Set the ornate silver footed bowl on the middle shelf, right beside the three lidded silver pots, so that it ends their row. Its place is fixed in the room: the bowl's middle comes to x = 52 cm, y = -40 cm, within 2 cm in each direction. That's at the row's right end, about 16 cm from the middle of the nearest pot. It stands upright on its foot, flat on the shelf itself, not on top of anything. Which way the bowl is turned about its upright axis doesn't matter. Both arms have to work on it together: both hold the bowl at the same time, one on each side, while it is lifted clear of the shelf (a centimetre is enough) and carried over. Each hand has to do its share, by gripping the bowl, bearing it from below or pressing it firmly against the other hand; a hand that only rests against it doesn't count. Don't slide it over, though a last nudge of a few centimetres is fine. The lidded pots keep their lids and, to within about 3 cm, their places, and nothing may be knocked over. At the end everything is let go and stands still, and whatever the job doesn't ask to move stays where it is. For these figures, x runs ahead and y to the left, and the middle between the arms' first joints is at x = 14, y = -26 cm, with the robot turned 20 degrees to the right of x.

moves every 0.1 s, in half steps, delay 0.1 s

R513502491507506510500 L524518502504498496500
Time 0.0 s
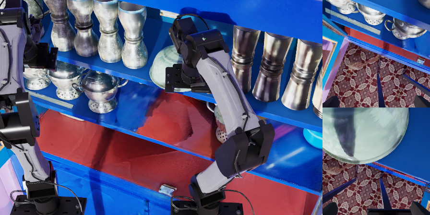C542 R521680463501588548600501495092 L413680488504589546600497497092

R527506484513512517500 L548534502507498491500
R538508477522518520500 L568548497509496487500
R536502475528516520500 L570540497513492485500
R531502482528514520500 L566532499517488485500
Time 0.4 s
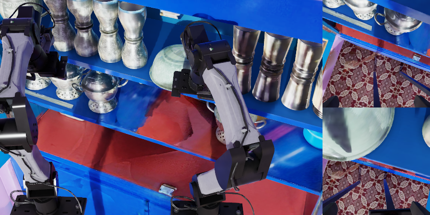C542 R528683458500585553598509485092 L422689486509589544600492494092

R516500497521508514500 L542516505515488489500
R514502499521508512500 L542520505515488487500
R512506501521510510500 L548526504515488485500
R524510494523516510500 L562540495513490481500
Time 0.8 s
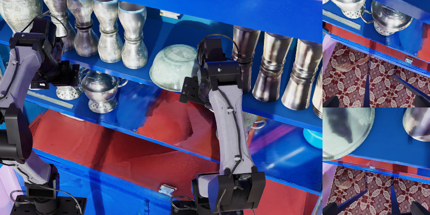C542 R532686456500581559596517476092 L431696485513587547599487496092

R516500497521510508500 L546524500511492485500
R514500499523510506500 L545520507513490483500
R514508501523512506500 L551524508515490481500
R520518496525516508500 L566540501514492479500
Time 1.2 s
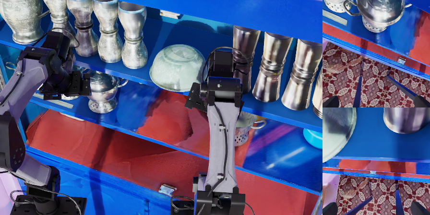C542 R536689453503576565592523468092 L439703483519585549598480496092

R514504499522512504500 L548524504513490483500
R510504505522510504500 L549518510515490481500
R507508510524508504500 L555518514514488477500
R516518505524516504500 L569534507514492475500
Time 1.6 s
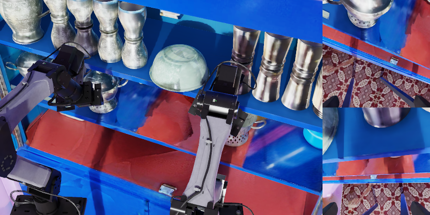C542 R540694451508572569586529458092 L448710481525583550596473496092

R512506505522512502500 L551520510512492479500
R511504509522510500500 L553514516514490477500
R515510511522512500500 L562510519516490475500
R521520508524518502500 L575526512514492473500
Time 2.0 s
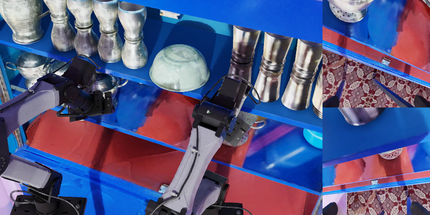C542 R543699450515568571579535450092 L457717480532580551594466495092

R515508509520512500500 L557516512512492477500
R515508513522510500500 L560514519512490475500
R519510517524510498500 L568514523512490473500
R529522514524518500500 L584524518512494471500
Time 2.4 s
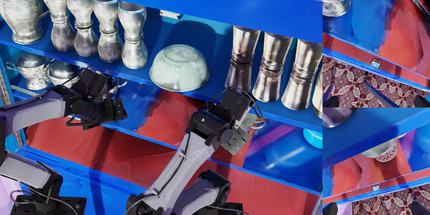C542 R547704450522565573570541442092 L467723479539575553590457494092

R517510515520508496500 L564514517510494475500
R519506517522508496500 L566504521512492471500
R529510518526512498500 L576498526514492469500
R541520515526520500500 L592508521514496467500
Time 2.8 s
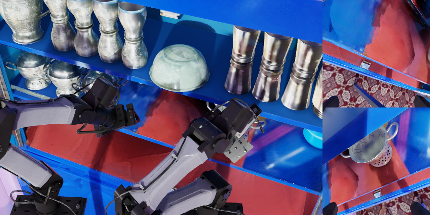C542 R551710451528561574563547438092 L477728480546570554586449493092

R529508516522510498500 L568504519512496473500
R529504518524506496500 L568492523514494469500
R542506519528510496500 L578484528515494465500
R551518514528516498500 L592492527515496465500
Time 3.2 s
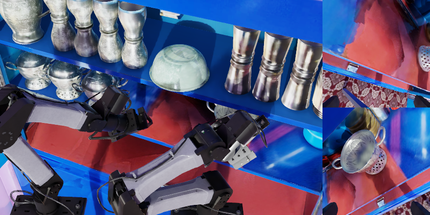C542 R557716451534557575552555435092 L488731481553564556580441491092

R556518518530512498500 L596492527517496463500
R562512519534510497500 L597480533521496460500
R568510519536510497500 L599468535523496458500
R562506523532504498500 L601458540525498456500
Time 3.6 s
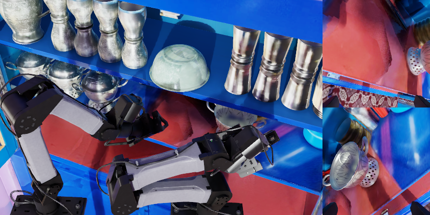C542 R566725452539551577542564436092 L501737482560556557573433488092

R556498528530498496500 L608442544528498452500
R552490530527494492500 L608430548530498452500
R546484531525492490500 L604422544531500454500
R540478531523492490500 L591422539529500458500
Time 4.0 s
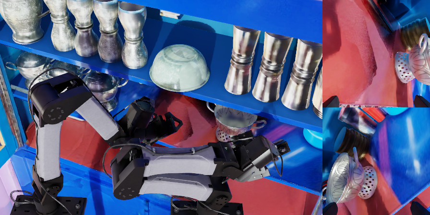C542 R573730455537545581538572443092 L514737487568542560563425481092

R532474530521490488500 L577428532527500462500
R526474528519490488500 L564438527523498466500
R516476525515490489500 L548448518518498475500
R508480523511490491500 L541452517516498479500
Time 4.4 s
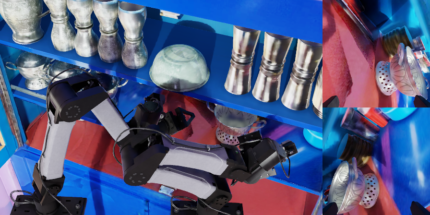C542 R577730457536540584539576448092 L523733490572529563554420474092

R504484522510490493500 L537456515515500481500
R502490520510490497500 L535462515515500483500
R499494518508492499500 L533468514513500485500
R499494518508492499500 L533470510513500487500
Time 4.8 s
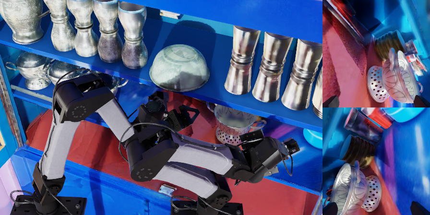C542 R578730459534539586539577450092 L526731492574523563550418472092

R497492518508492499500 L533468510515500487500
R499496516508492499500 L533468510515500489500
R497494514506492500500 L525470508513500489500
R497490512506492498500 L519472507511500491500
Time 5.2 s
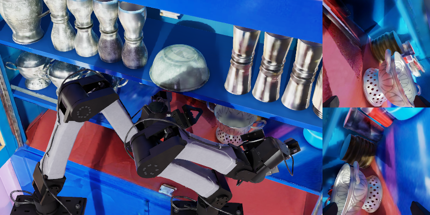C542 R579731460532539587538578451092 L529730493575520564548418469092

R495486510506494496500 L514474505509500491500
R497484510506494496500 L514476505507500491500
R495486510506494496500 L514478505507500491500
R495488510506494496500 L514478505508500493500
R497486508506494496500 L514478505508500493500
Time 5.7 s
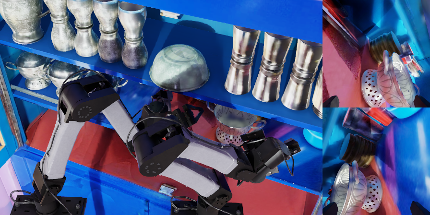C542 R579731461532538587538578451092 L529730493575519564548418469092

R497488508506494496500 L514478505508500493500
R495488508506494496500 L514478505508500493500
R497488508506494496500 L514478505508500493500
R495488508506494496500 L512480503508498493500
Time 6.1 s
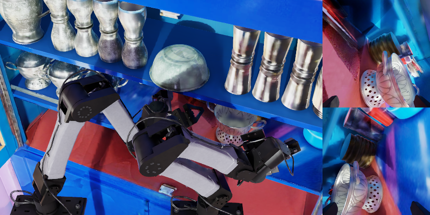C542 R579731461532538587539578452092 L530729493575518564547418468092

R495488508506494496500 L506488502504498496500
R495490508506494496500 L502496502
R495490508506494496500
R495490508504494498500
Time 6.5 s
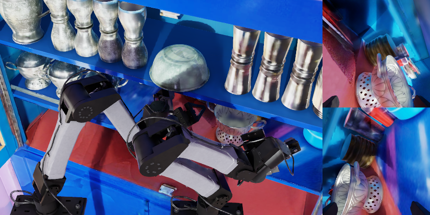C542 R579730461532538587540578452092 L531727493575516564546418466092

R494490506504494498500
R494490506504494498500
R494490506504494498500
R494490506504494498500
R494490506504494498500
R494492506504496498500
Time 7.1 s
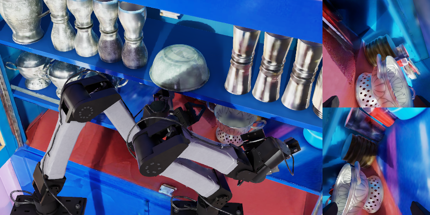C542 R578730461531537588540579453092 L531727493575515565546418466092

R496492506
R498494504
R500496504
R500496502
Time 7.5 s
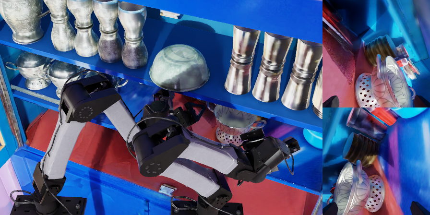C542 R578730461530537588540579453092 L531727493575515565546418466092

R500496502
R521484510503504488500 L503500510502496500500
R539476517504508478500 L504500520504490500500
R546474529506512475500 L512500527504488500500
R549478532508514477500 L514500529504488500500
R545478535510516479500 L518500529504488500500
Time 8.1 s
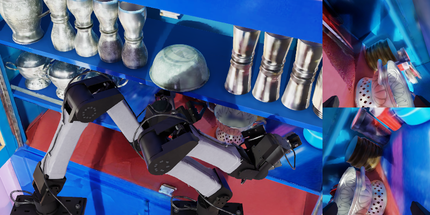C542 R581728466531533589546577456092 L533727497572513568546418467092

R545474533513520481500 L518504527504488500500
R543470533515520481500 L520508527504488502500
R543464533518522479500 L520510525504490504500
R540466531521524480500 L522508524504490504500
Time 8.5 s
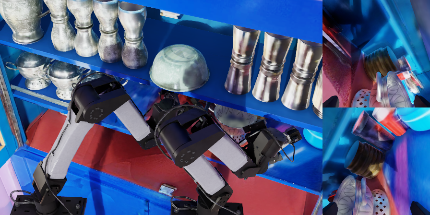C542 R584729473534529589547577457092 L537727502568509573546417468092

R535464531523524482500 L522508522504490504500
R534456529525524480500 L522512522504490504500
R534452527527526480500 L522516520502490506500
R530456524527526482500 L522518520502490506500
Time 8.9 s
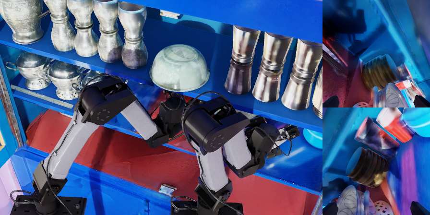C542 R585729479539522589548578459092 L541726507564505577546417468092

R524458522529526484500 L522516522502490506500
R519462515525524488484 L519518519501492508484
R517464511523522490484 L517520515501492508484
R516470505519520492475 L513522509499494510475
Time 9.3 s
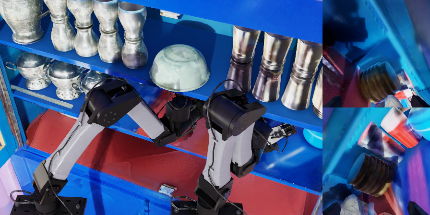C542 R586728484544515588548579463077 L544724511560501580545417467077

R512484503514516495483 L512526505499496510483
R512486497512514497460 L508528499497500512460
R513480493510512495460 L506530498495500512460
R513478493510512495460 L504528496495502512460
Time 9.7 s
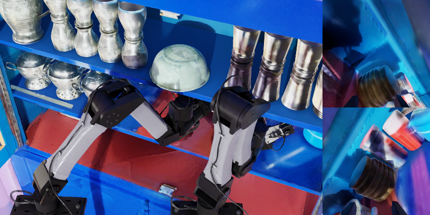C542 R586728485546512588547580464026 L545724512559500581545417467025

R512482493508510495474 L504528496495502512475
R510484493508510497488 L506522494497502510489
R510482495508508497493 L509516489499506508493
R510482495508508497493 L509516489497506508493
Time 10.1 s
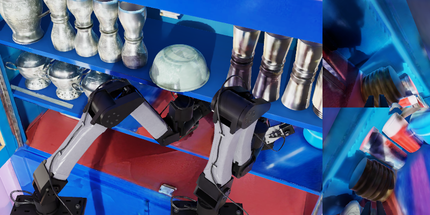C542 R586729485547513587547580463008 L544725513557502582547417469008

R510482495508508497493 L509516489497506508493
R504476500510502497493 L507502485500502504493
R500472502512498495493 L507492481504500502493
R496470504514494495493 L506484477506500500493
R496466506514490495493 L504478476506498498493
R494466506514490495493 L506476475506500498493
R495454508517486493493 L504466470508498495493
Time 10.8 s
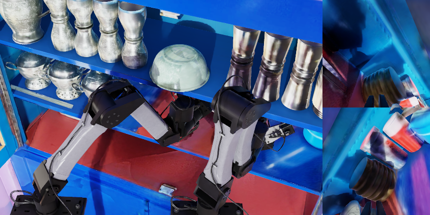C542 R586728485546512588548580464008 L544725513554501584548418470008

R495442512521482490493 L499454466510494495493
R495444512521484490493 L500456470510496493493
R493444517519484490493 L498458474510498495493
R493448517519488490493 L498462478508502495493
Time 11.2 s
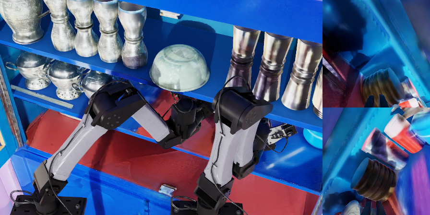C542 R587727485544511589549580466008 L544724511551499586549418470008

R493450515517488491493 L500464480506504496493
R493454513517490493493 L502468480506506496493
R493454513517490493493 L504468480506506498493
R493454513517490493493 L504468480506506498493
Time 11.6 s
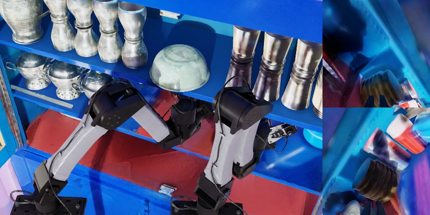C542 R587727485544510589550580467008 L543723511550498587549418470008

R493454513517490493493 L504468480504506498493
R493456513515490493493 L504468480504506498493
R493456513515490493493 L504470480504506498493
R495456510515490493493 L504470480504506498493
R495458510515492493493 L504470480504506498493
R495458510515492493493 L504470480504506498493
R495458510515492493493 L504472480504506498493
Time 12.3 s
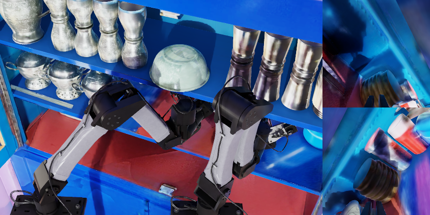C542 R587727485543509590550580467008 L543723511550498587549418470008

R495458510515492493493 L504470480504506498493
R495458510515492493493 L504472480504506498493
R495458510515492493493 L504472480504506498493
R495458510515492493493 L504472480504508498493
R495460508515492493493 L504472480504508498493
R494462506514494495493 L506474479502508498493
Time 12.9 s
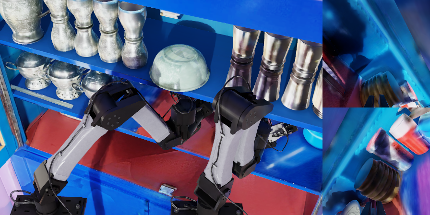C542 R587726486542508590551580469008 L543723511548497587549418470008

R494464504514496495493 L506476479502510500493
R494466504514496495493 L508476479502510500493
R494466504514496495493 L508478479502510500493
R494466504514496495493 L508478479502510500493
R494466504514496495493 L508476479502510500493
R488462507514490495493 L498472476502504498493
R483458511514486495493 L488468471502500498493
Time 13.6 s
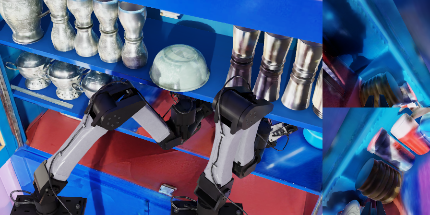C542 R586726486541508591551580469008 L543722511548497588549418470008

R465460517514476495493 L465470461502488498493
R454464522512468495493 L446474454500480498493
R438472527510462495493 L430480451498474500493
R426474530508460497493 L422484450496472500493
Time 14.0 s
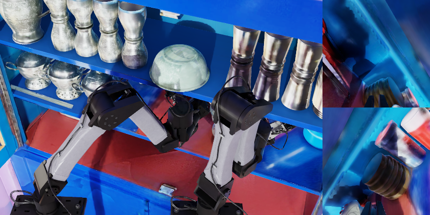C542 R581724488530506595554581478008 L535720508537495593553419475008

R428474530508462497493 L428486455496476498493
R422476528508466497493 L427486460496480498493
R414482527506468500493 L423492462496482500493
R408484527504470500493 L419494464496484502493
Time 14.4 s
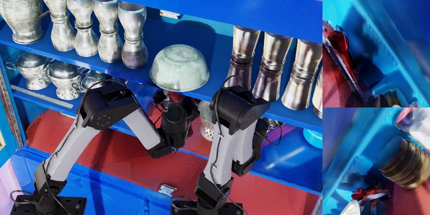C542 R570723493512505599557581489008 L521719504520495598556418485008

R405486521504476500493 L419494470496490502493
R405490515502484502493 L422496474494494502493
R407496511500488504493 L426498480494500504493
R411494511 L431498491494506504493
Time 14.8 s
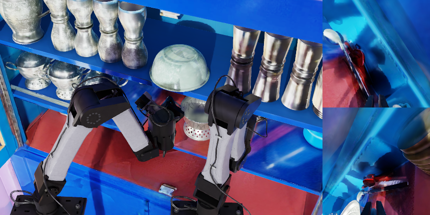C542 R555722497499504600558582497008 L505718501507496600557418493007

R413494511500500502493 L436498499496510502493
R415494511500502502493 L438498503496512502493
R419498514 L442498508496516502493
R421502516500506504493 L445500512496518504493
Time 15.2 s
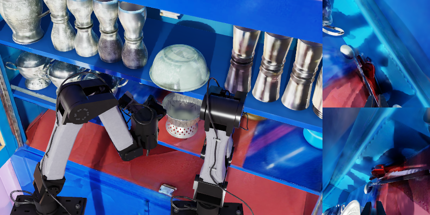C542 R540721501494504600558582500008 L490717503502497600558419496008

R423504520500506506493 L447498514496518504493
R426508530500502504493 L451498518498516502493
R427504540502498504493 L453494520500514500493
R427502544506496500493 L453492520502514498493
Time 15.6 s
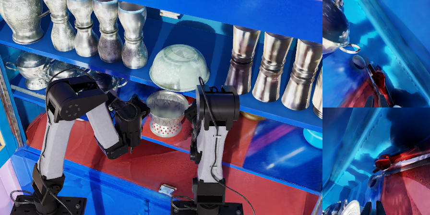C542 R527725505493509599555583497008 L477720507499499600561421500007

R450494530508498499493 L477486510504516496493
R450490534510494499493 L479482508506512496493
R449486540512490497493 L475480510508508495493
R434488555514484499493 L459480513510502495493
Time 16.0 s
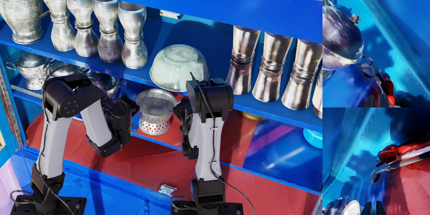C542 R518727511488509599554584499008 L468721510494499600563422503007

R449486540514488497493 L478480506508506493493
R453486542514486497493 L482484503510504493493
R455486546516482495493 L480486504510498493493
R455486544516482495493 L482486501509498491493
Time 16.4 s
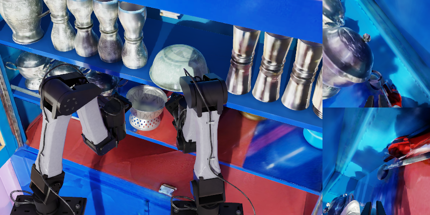C542 R510727518478507597552585506008 L461720513486497599563423507008

R459488539513482493493 L486488501508498493493
R468488533512486493493 L494490500508498493493
R474498528507488489493 L500504500501500492493
R480510522501492488493 L506516502497504492493
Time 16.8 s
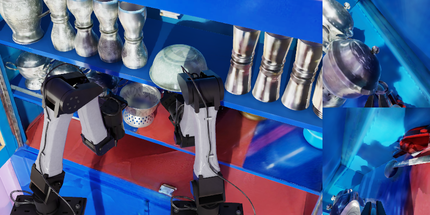C542 R504728524469504595550586513008 L456720513477496597562423511008

R489516515497496484493 L512524503493508490493
R495524510495498484493 L516532503491510493493
R497530508491500485493 L518536505489512493493
R498532506489500485493 L520538504488512495493
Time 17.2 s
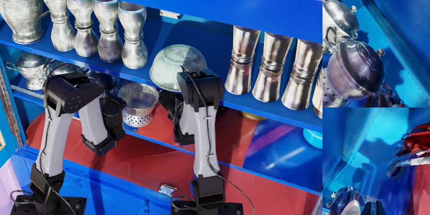C542 R503728525467505594552584514008 L455722513475497597560421513008

R498532506489500485493 L520538504488512497493
R498530506489500485493 L520538504486512497493
R498528506489500485493 L520538502486512499493
R496526506489500487493 L518538503486512499493
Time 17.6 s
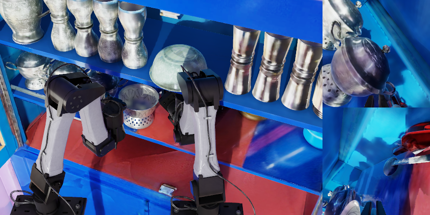C542 R503729525467507594554583513008 L455724513474499597558420514008

R498526504489502487493 L520536502486514501493
R498526504489502487493 L520536502486514501493
R500528504489502487493 L520536502486514501493
R500528504489502487493 L520534502486514501493
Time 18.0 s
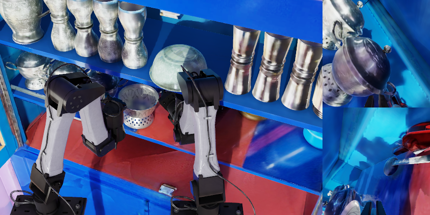C542 R503729525467507594554583513008 L455724513474499597558420515008

R500528504489502487493 L520534502486514501493
R500526504489502489493 L520534502486514503493
R500528502489502489493 L520534502486514503493
R500528502489502489493 L522534502486514503493
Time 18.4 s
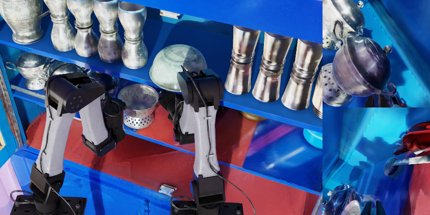C542 R503729525466507594554583513008 L454724513474499597557419515008

R500528502489502489493 L522534502486514503493
R500528502489502489493 L522534502486514503493
R500528502489502489493 L522534502486514503493
R500528502489502489493 L522532502486514503493
R502528500489502489493 L522532502486514505493
R502528500489502491493 L522530500488514505493
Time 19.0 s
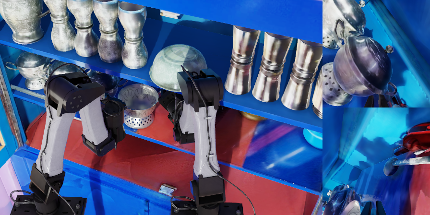C542 R503729526466507594555582514008 L454725513473500596556418515008

R502528498489502491493 L522528500488516507493
R502528498489502491493 L522528500488516507493
R502528498489502491493 L522528500488516507493
R502528498487502493493 L522528500488516507493
R502528498487502493493 L522528500488516507493
R502528498487502493493 L522526500489516509493
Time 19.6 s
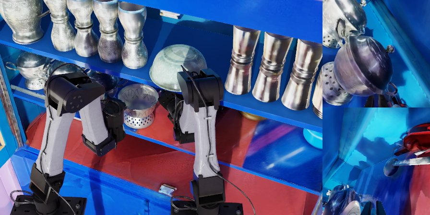C542 R503729526466507594555582514008 L454725513473500596555418516008

R502528498489502493493 L522526500489516509493
R502528498489504493493 L522522500489514509493
R502528498489504493493 L522522500489514509493
R502528498489502493493 L522522500489514509493
R502528498487502493493 L522522500489514509493
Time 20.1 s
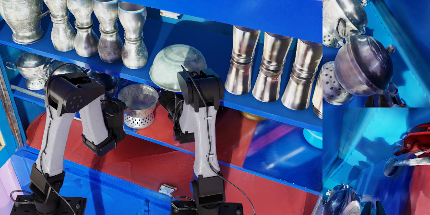C542 R503729526466507594556582514008 L454725513473501596555418516008

R502506500498502498540 L512508501496508502540
R500482500508500501540 L502494502502500498540
R502484500508502501537 L496488500504496498537
R510496501504506498510 L486484499506490500510
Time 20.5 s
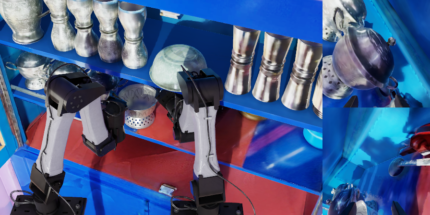C542 R501725526462502593553583520051 L457727514478503598554417514051

R530504500500508496540 L487482483506490502525
R546506496498510494536 L488478469506490500521
R571518483495512492520 L489472441506490500527
R588528471491514493500 L482470425504488502517
